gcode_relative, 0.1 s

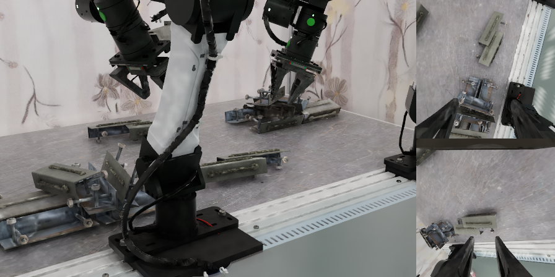R 210 -76 147, 15 29 -95, -44 -84 -32, 37. L 168 242 201, 3 -45 -89, -97 -24 9, 84. Camera -628 649 401, 80 -51 -30, -54 -84 0

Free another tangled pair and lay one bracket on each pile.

T1 G91 G1 X-11.8 Y1.9 Z-6.3 A0.7 B-0.3 C1.4 S37.8
T2 G91 G1 X0.9 Y-12.4 Z-6.8 A0.9 B-0.3 C-3.8 S84.5
